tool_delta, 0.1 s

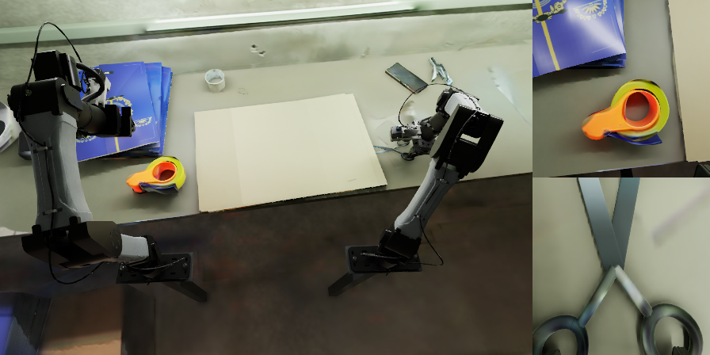R 501 886 584, -20 98 5, 2 -5 100, 63. L -369 599 449, -1 90 44, 100 -1 4, 92. Camera 902, 0 89 46, 100 0 0

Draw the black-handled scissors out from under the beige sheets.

R495498504507487503501 L500500500
